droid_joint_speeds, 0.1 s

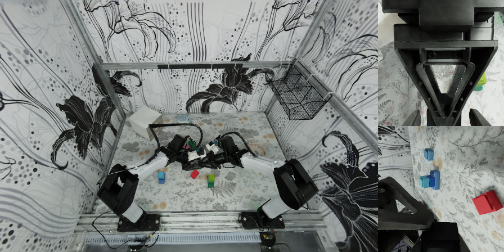R joints 30 91 48 -8 -49 47, 253 -18 124, -2 86 -51, 0 -51 -86, 31. L joints -35 91 57 -21 41 40, 253 3 136, 1 -77 -64, -100 -2 1, 48. Camera -119 54 906, 64 0 -77, -2 -100 -1

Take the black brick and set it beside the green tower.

[-0.24, -0.17, 0.08, -0.57, -0.07, -0.36, 1.00, 0.25, -0.14, 0.14, -0.53, 0.09, 0.27, 0.48]
